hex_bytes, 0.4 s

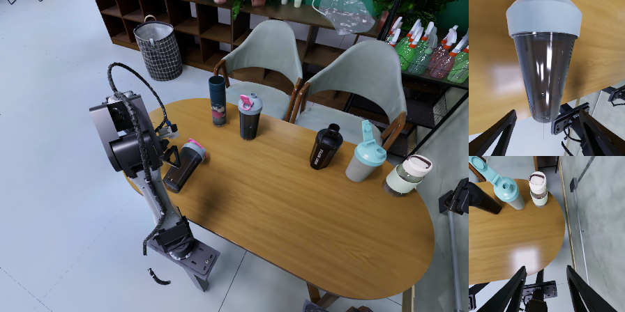R 451 403 193, 28 88 38, 83 -2 -56, 60. L -221 616 462, 42 90 -12, 81 -44 -39, 92. Camera 714, 0 78 63, 100 0 0

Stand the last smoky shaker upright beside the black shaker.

8008008008008008005977CB8019D180482A7F0000
